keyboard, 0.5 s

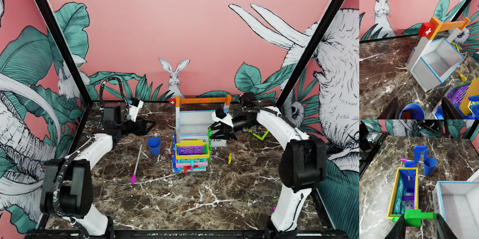R 144 673 497, -86 51 -4, -5 0 100, 37. L -125 686 560, 67 43 60, 74 -37 -56, 55. Camera 887, 1 76 64, 100 -1 0

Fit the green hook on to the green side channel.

R> f13 x14
